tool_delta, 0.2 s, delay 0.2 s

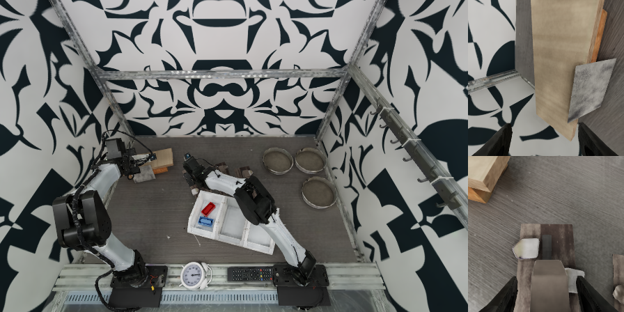R -205 844 561, -35 72 60, 86 -1 51, 60. L -467 741 570, -18 73 66, 21 69 -70, 69. Camera 897, 0 78 63, 100 0 0

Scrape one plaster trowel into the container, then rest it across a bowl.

R502500498500501500499 L499527507449499501501
